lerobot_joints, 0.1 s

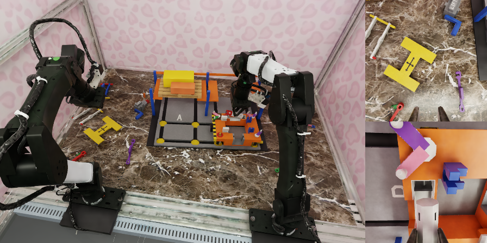R joints 19 126 112 -75 -3 102, 400 -154 91, -2 4 -100, -99 -13 2, 20. L joints 15 60 64 -66 7 13, 240 342 208, 42 -1 -91, -1 -100 1, 20. Camera -278 -32 746, 67 10 -74, 15 -99 0
{"right_j1.pos": 19.1, "right_j2.pos": 125.8, "right_j3.pos": 111.9, "right_j4.pos": -74.6, "right_j5.pos": -2.7, "right_j6.pos": 101.6, "right_grip.pos": 20, "left_j1.pos": 14.6, "left_j2.pos": 60.2, "left_j3.pos": 64.1, "left_j4.pos": -66.4, "left_j5.pos": 6.9, "left_j6.pos": 12.8, "left_grip.pos": 20}

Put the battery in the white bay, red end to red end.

{"right_j1.pos": 19.0, "right_j2.pos": 125.7, "right_j3.pos": 109.5, "right_j4.pos": -71.5, "right_j5.pos": -2.7, "right_j6.pos": 101.8, "right_grip.pos": 0, "left_j1.pos": 14.6, "left_j2.pos": 60.2, "left_j3.pos": 64.1, "left_j4.pos": -66.4, "left_j5.pos": 6.9, "left_j6.pos": 12.8, "left_grip.pos": 19}
